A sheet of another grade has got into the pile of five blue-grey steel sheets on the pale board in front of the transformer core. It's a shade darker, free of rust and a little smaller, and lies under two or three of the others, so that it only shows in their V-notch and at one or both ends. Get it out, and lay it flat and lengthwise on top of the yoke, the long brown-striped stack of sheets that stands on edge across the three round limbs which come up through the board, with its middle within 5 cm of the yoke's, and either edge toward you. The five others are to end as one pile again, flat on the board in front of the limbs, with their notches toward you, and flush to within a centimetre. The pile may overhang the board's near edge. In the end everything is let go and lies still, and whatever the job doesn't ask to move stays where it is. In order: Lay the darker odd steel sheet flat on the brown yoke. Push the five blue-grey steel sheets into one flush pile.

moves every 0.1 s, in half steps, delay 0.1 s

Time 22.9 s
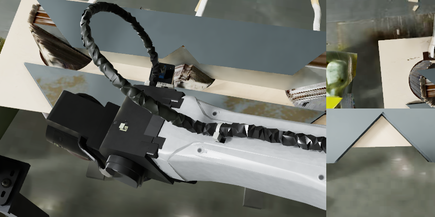C567 R498654301507594534598499481092 L427602370513589545596500473093

R515458522518502496500
R515466522517504498500
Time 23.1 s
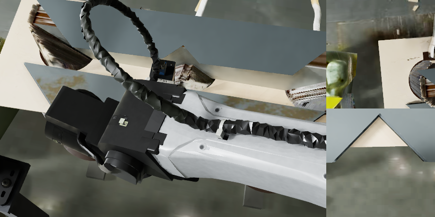C567 R498653301507593535598499481092 L427602370513589545596500473093

R514468519515502497500
R516470513511502497500
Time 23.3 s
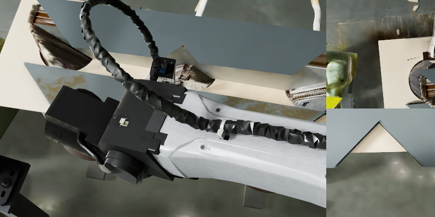C567 R498653302507593537598500481092 L427602370513589545596500473093

R520470509509502496500
R521472507507502495500
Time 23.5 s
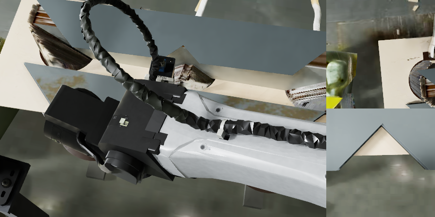C567 R498653303507592538598500481092 L427602370513589545596500473093

R521472507507502495500
R519472506507502495500
R521472507507502495500
R519472506507502495500
R519472506507502495500
R519472506507502495500
R519472506507502495500
R519472506507502495500
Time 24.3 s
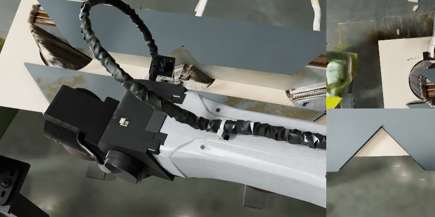C567 R498652303508592538598500481092 L427602370513589545596500473093

R515474506506502497500
R512478502
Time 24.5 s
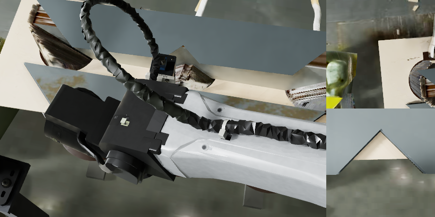C567 R499651304508591540598500481092 L427602370513589545596500473093

R511486501
R510494499
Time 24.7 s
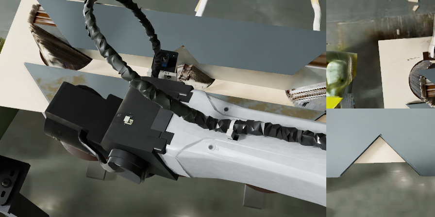C567 R499650304508591541598500480092 L427602370513589545596500473093

R507496499
R507496499
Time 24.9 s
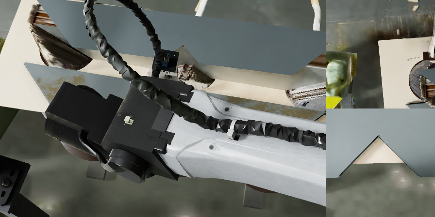C567 R499650304508591541598500480092 L427602370513589545596500473093

R505496498
R505496498
R505496498
R505496498
R505496498
R504496500
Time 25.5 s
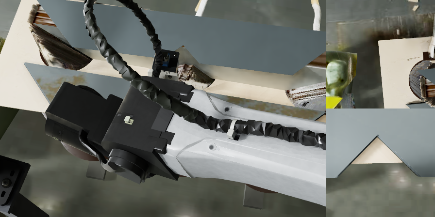C567 R500650304509591541598499480092 L427602370513589545596500473093

R504496500
R503496499
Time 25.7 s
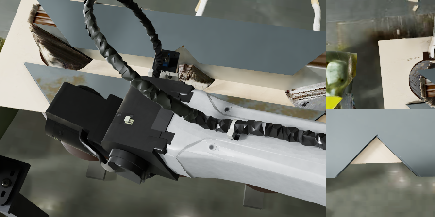C567 R500650304509591541598499480092 L427602370513589545596500473093

R503496499
R503496499
R503496499
R503496499
R502496501
hold
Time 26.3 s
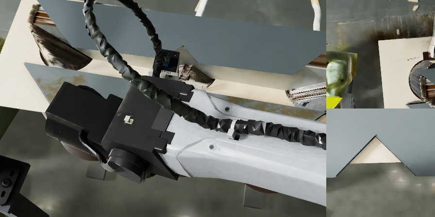C567 R500649304509591541598499480092 L427602370513589545596500473093

hold
hold
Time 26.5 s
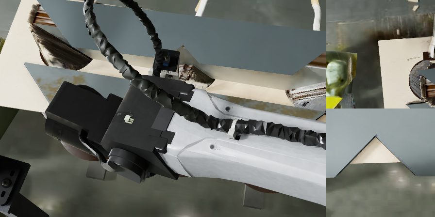C567 R500649304509591541598499480092 L427602370513589545596500473093

hold
hold
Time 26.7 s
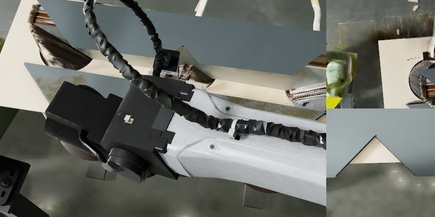C567 R500649304509591541598499480092 L427602370513589545596500473093

done
